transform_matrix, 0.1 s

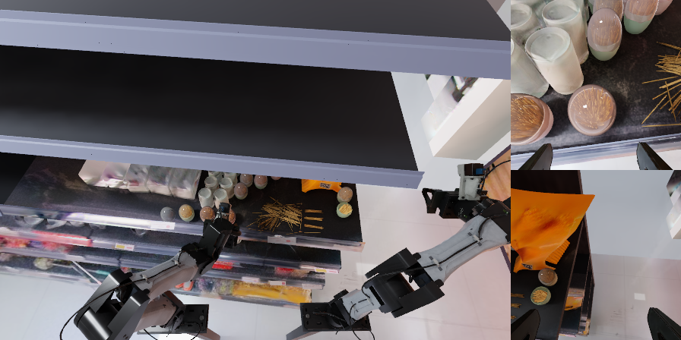R 273 -524 313, 83 1 -56, -1 -100 -3, 92. L 283 99 76, 75 -16 -64, -23 -97 -3, 71. Camera -99 8 981, 56 -2 -83, -1 -100 1
right matrix: 0.557 -0.010 0.831 0.273 -0.028 -1.000 0.007 -0.524 0.830 -0.028 -0.557 0.313; gripper: 0.092
left matrix: 0.616 -0.234 0.752 0.283 -0.171 -0.972 -0.162 0.099 0.769 -0.029 -0.639 0.076; gripper: 0.071

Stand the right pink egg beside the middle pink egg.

left matrix: 0.600 -0.198 0.775 0.253 -0.131 -0.980 -0.149 0.109 0.789 -0.012 -0.614 0.116; gripper: 0.080
